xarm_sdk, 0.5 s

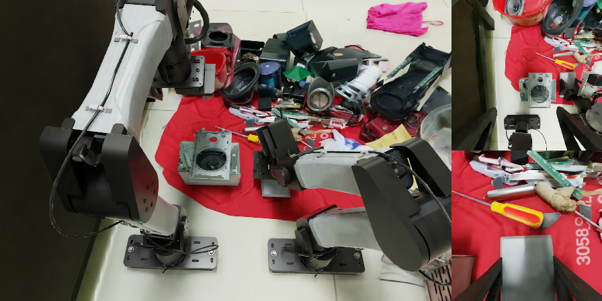R 238 -82 22, 62 2 -78, 0 -100 -2, 71. L 243 128 254, 30 -1 -95, -1 -100 1, 92. Camera -241 16 705, 60 3 -80, 3 -100 -2
right.set_servo_cartesian([238.0, -81.8, 21.6, -178.2, -38.6, -1.1])
right.set_gripper_position(652)
left.set_servo_cartesian([242.8, 127.5, 254.3, 179.3, -17.3, -0.2])
left.set_gripper_position(844)

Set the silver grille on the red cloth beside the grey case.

right.set_servo_cartesian([236.0, -87.3, 17.4, -180.5, -38.2, 0.3])
right.set_gripper_position(512)
left.set_servo_cartesian([244.4, 131.3, 259.6, 180.0, -18.8, 0.2])
left.set_gripper_position(850)
